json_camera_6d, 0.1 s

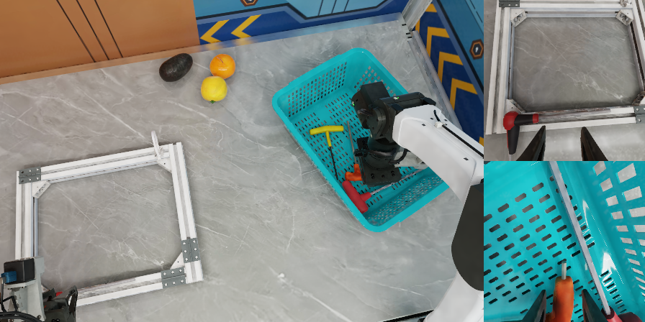R 286 33 793, 17 44 88, 7 89 -46, 35. L -301 224 600, -3 -29 96, 99 -12 -1, 35. Camera 774, 1 -35 -94
{"right": {"position": [0.286, 0.033, 0.793], "rotation": [0.983, -0.140, -0.122, 0.070, 0.887, -0.456], "gripper": 0.035}, "left": {"position": [-0.301, 0.224, 0.600], "rotation": [-0.118, -0.949, -0.291, 0.993, -0.121, -0.009], "gripper": 0.035}}

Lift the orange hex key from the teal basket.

{"right": {"position": [0.286, 0.033, 0.793], "rotation": [0.983, -0.140, -0.122, 0.070, 0.887, -0.456], "gripper": 0.036}, "left": {"position": [-0.285, 0.212, 0.597], "rotation": [-0.149, -0.951, -0.269, 0.989, -0.141, -0.048], "gripper": 0.036}}
